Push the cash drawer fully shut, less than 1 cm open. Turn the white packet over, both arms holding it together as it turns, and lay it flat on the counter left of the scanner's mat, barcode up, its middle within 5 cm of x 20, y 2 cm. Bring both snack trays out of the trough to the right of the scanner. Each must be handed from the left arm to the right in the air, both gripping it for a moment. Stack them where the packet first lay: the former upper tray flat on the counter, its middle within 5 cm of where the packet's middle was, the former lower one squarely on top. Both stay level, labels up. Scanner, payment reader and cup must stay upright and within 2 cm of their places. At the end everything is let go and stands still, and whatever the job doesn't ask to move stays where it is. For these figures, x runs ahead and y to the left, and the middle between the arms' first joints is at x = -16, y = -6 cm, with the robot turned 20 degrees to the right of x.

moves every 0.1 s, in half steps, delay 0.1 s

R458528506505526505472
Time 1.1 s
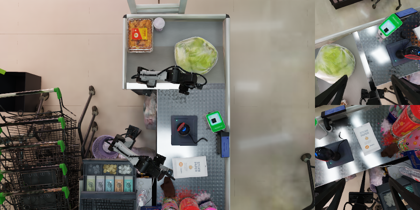C589 R502926159544588484468499405094 L548922288547586483468499405094

R415556511509552509472
R377572518512574513460
R367564516509586509471
R364568512509592509463
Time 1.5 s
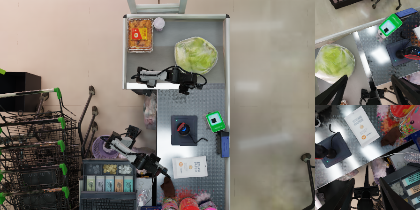C589 R488937163533592480446501416040 L548922288547586483468499405094

R358584511514596512477
R356596511516594514479
R357598515516590514489
R361600519514584512489
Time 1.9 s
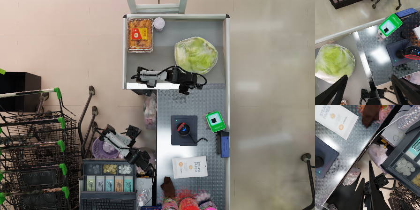C589 R467952164518595475414503450004 L548922288547586483468499405094

R367602520513576510495
R376604521513570510500
R384604522515562508500
R401598513510548503500
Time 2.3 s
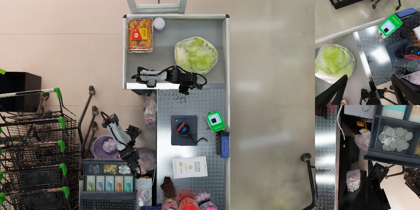C589 R445969167501597478400500495000 L548922288547586483468499405094

R413592498504538499500
R444560459488516500500
R468532426476498501500
R486506397464486505500
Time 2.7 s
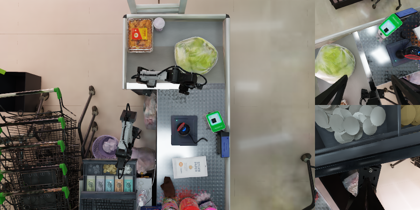C589 R432982166494598481402498520000 L548922288547586483468499405094

R489500386460490505500
R493494374452492504500
R495486353440494506500
R498474333428494508500
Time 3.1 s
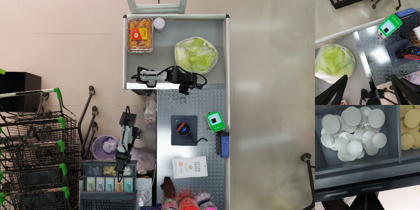C589 R431985154493595470401498516000 L548922288547586483468499405094

R499464323420496509500
R496456319418498509500
R495448315414500507500
R493436313414500507500
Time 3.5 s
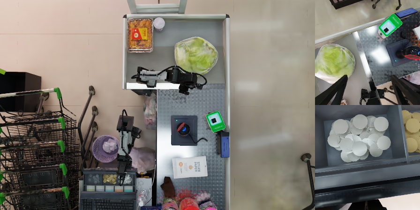C589 R432988137493586449401499512000 L548922288547586483468499405094

R491426316414500507500
R493416323420502509500
R494412331424502508500
R493408344430502507500
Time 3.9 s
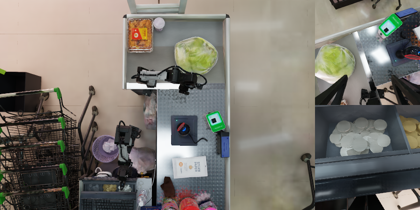C589 R431990118492575434401499511000 L548922288547586483468499405094

R494406349434502505500
R496402361440502504500
R497398369442502504500
R495398390448504503500
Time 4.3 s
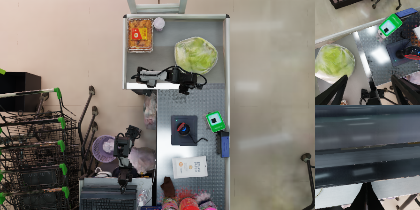C589 R431991106491567426401499511000 L548922288547586483468499405094

R495398404450504503500
R497402420456504502500
R497408430460502501500
R497408432460502501500
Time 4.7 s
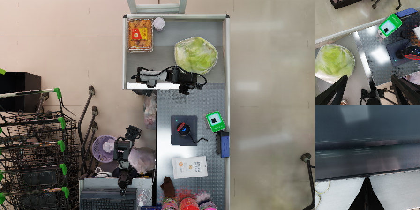C589 R431990103490564424401498511000 L548922288547586483468499405094

R497408432460502501500
R497408432460502501500
R497408432460502501500
R497408432460502501500
R497408432460502501500
R501392464470498500500
R505376495480496499500
R516364526492490499500
R526382559510484499500
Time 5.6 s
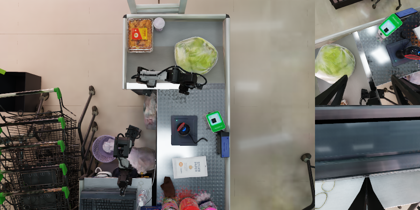C589 R431978103490558419401499511000 L548922288547586483468499405094

R546428587532472500500
R561466609549464502500
R594480615555450505500
R618478615556440509500
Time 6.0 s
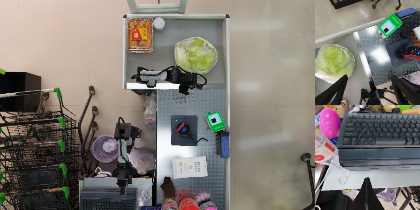C589 R438965114500567426400498497000 L548922288547586483468499405094

R637474607552432511500
R641474602548430514500
R643480588542432515500
R645488573538436515500
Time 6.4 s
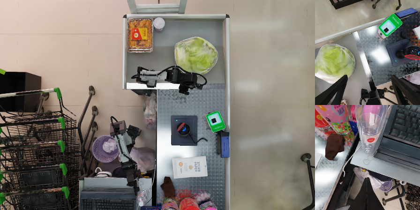C589 R464959127521581446409496459000 L548922288547586483468499405094

R645494555532442514500
R646492539524448511500
R648490521515454506500
R652492508511456505500
